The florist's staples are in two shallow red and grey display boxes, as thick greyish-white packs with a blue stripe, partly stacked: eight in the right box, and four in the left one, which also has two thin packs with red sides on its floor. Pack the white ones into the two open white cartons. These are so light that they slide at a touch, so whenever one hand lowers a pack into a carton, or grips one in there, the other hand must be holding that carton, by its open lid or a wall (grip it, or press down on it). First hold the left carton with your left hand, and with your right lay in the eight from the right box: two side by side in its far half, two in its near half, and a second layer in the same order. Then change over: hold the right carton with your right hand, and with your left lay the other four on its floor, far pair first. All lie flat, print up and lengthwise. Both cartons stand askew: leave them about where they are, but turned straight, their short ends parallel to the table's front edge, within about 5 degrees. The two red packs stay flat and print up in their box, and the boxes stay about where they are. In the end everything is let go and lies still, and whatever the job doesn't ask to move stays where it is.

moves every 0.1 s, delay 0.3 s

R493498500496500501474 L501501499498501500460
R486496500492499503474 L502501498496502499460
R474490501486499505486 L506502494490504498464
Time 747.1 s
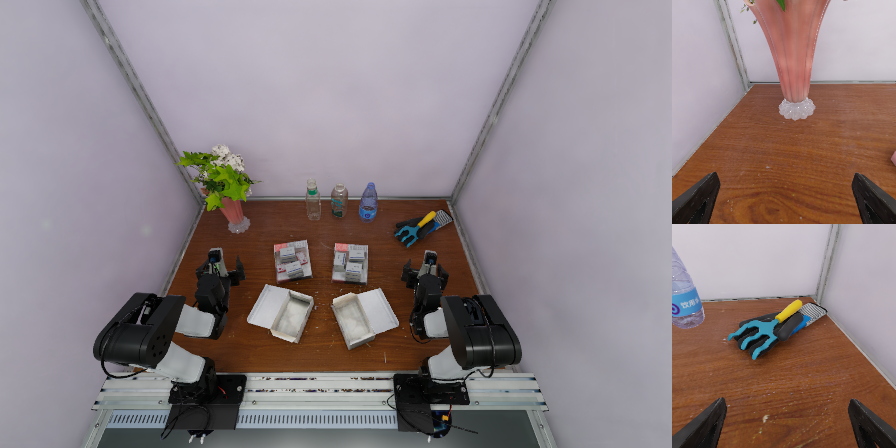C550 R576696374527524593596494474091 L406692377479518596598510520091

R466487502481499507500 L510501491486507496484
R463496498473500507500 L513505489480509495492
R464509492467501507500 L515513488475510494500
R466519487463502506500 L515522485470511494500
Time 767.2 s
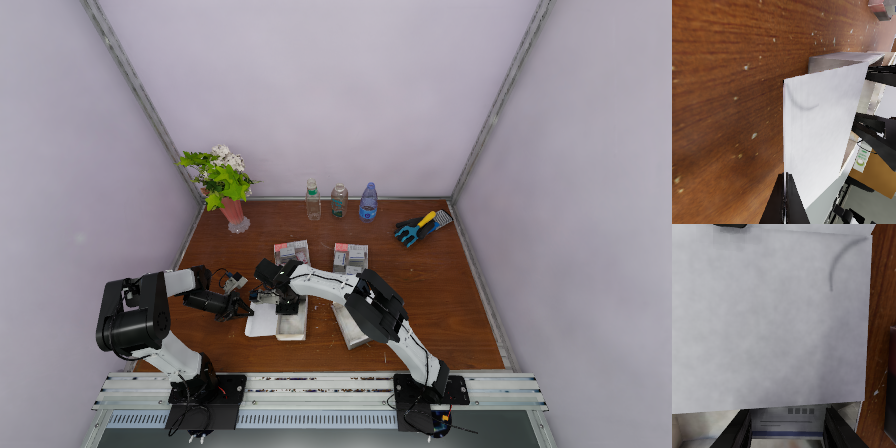C550 R460716345483598510500490600048 L434712337577564497564423500001

R500513498
R500511498
R501510498
R501510498
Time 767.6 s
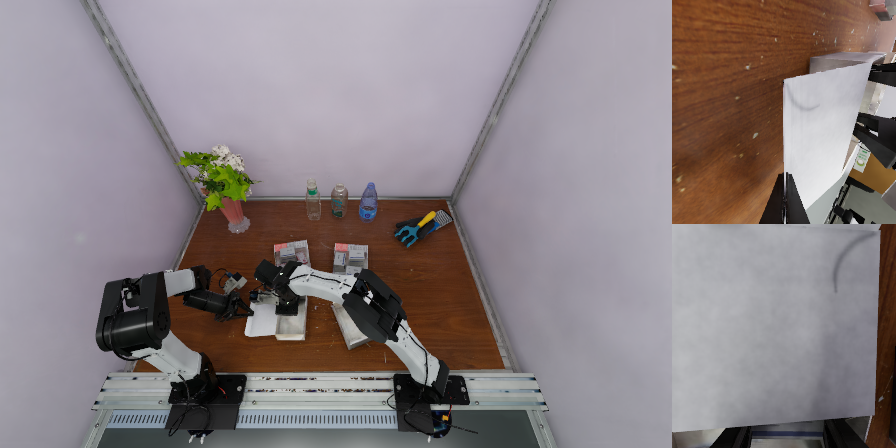C550 R459717345483598509500490600048 L433712337576565497565424500001

R502510498
R502507497
R502507497
R502506498
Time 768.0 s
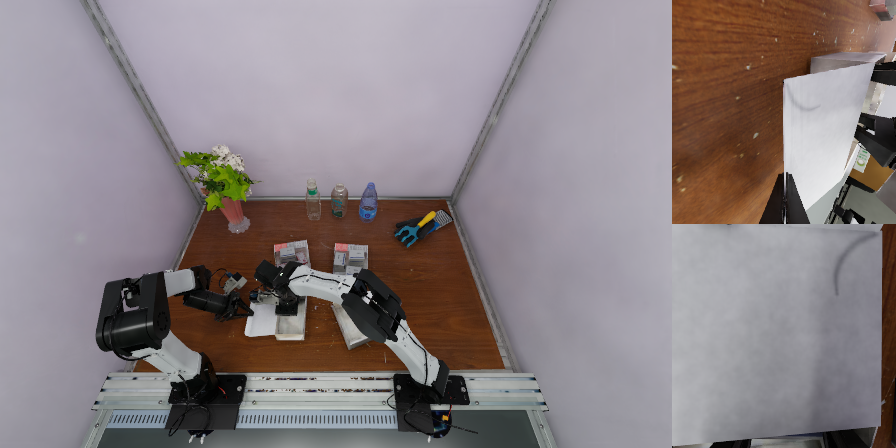C550 R459718345483598510501490600048 L433712337576565497565424500001

R502506498
R502505498
R502505498
R502505498
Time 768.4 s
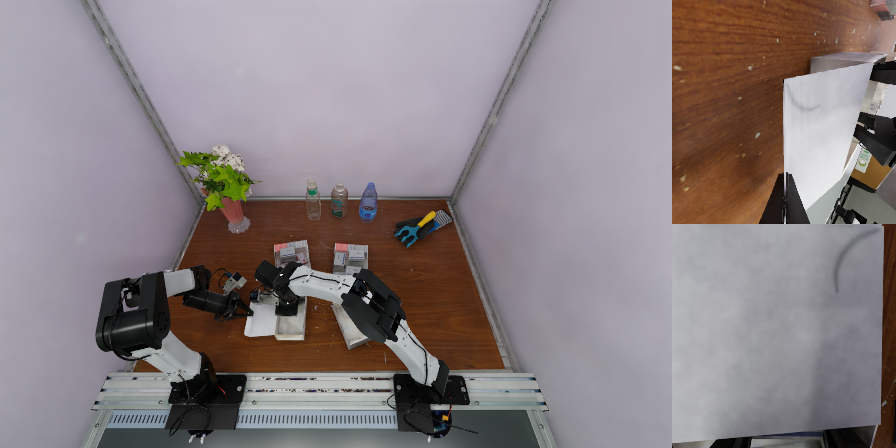C550 R459718345483598510502491600048 L433713337576565498565424500001

R502505498
R502504498
R502504498
R502504498
R502504498
R502504498
R502504498
R502504498
R502504498
R502504498
R502504498
R502504498498499499514
R502503498498499499512
R502502498499499499507
R500494502 L498503498
R499492502 L497503498
R499492502 L497503498
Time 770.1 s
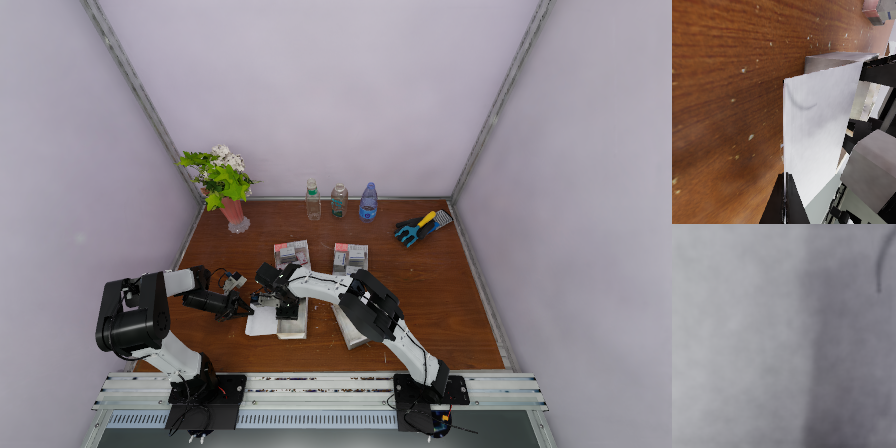C550 R460721344484599507501493600060 L434711337578563499563422501001

R501488502 L498503498
R502484502502499500500 L498503498
R503475502502499501500 L498503498
R503465502503498502500 L498503498
R503453503505498504500 L498503498
R501442504506499507500 L498503498
R499436506506506507500 L498503498
R499438507504514506500 L498502499
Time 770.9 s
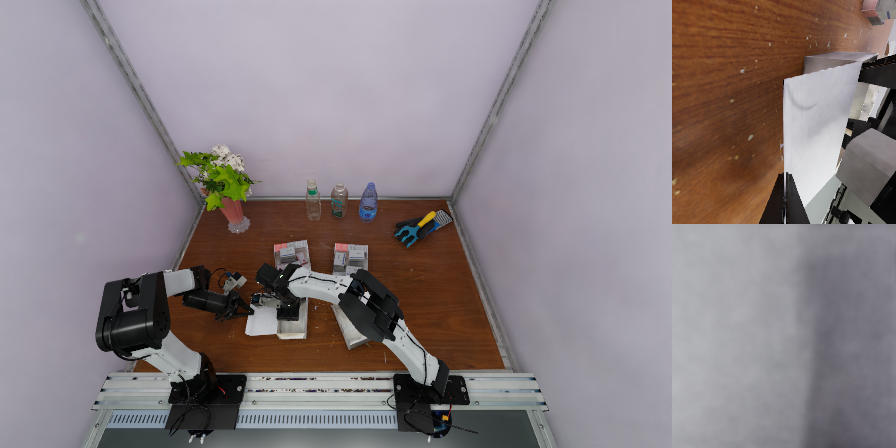C550 R461721343487599506500494600060 L434711337578563499563422501001

R506444512502521504506 L499502499
R515449516501526502506
R523458520501528501500
R526463524501530502500
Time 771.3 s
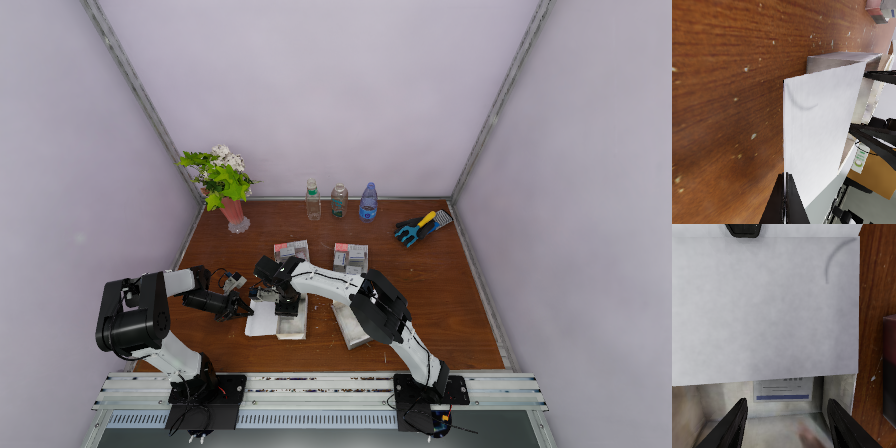C550 R460709343483598508506493600061 L433712337577564498564423501001

R533468532502531502500
R537470536503530503500
R530474529503523502500
R532476528503522502500
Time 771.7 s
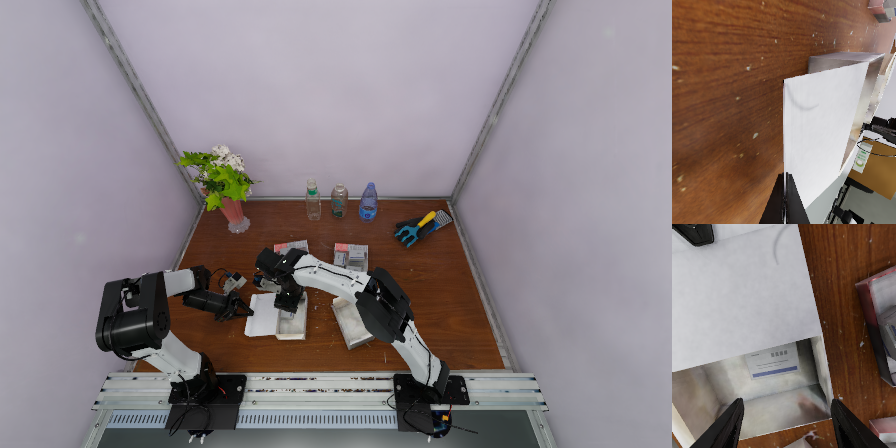C550 R465704346486599508529497596065 L433712337577564498564423501001

R532478529503523502500
R528479524503519502500
R531477528503521502500
R534477530503522502500
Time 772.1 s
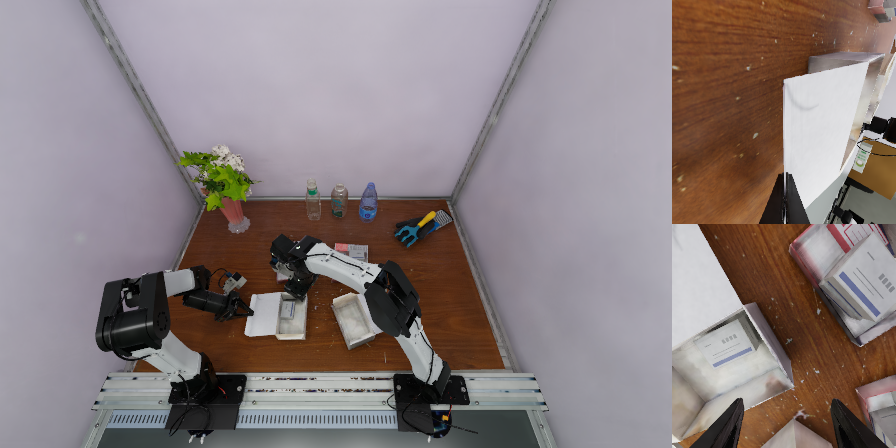C550 R475703354489599509553498585065 L433712337577564498564423501001

R528477524504518502500
R532478525503520502500
R534478526503522501500
R529478522503518501500
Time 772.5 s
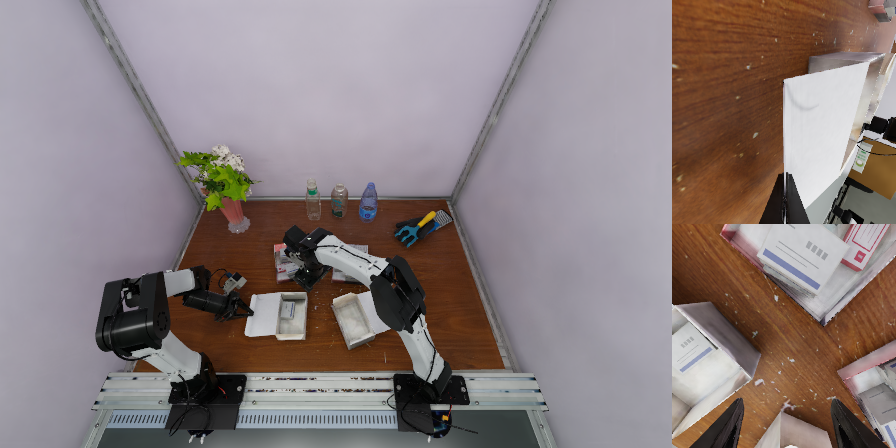C550 R482702361490599509566499575065 L433712337577564498564423501001

R533479526503520501500
R535479528503522501500
R528479524503518501500
R531479527503520501500
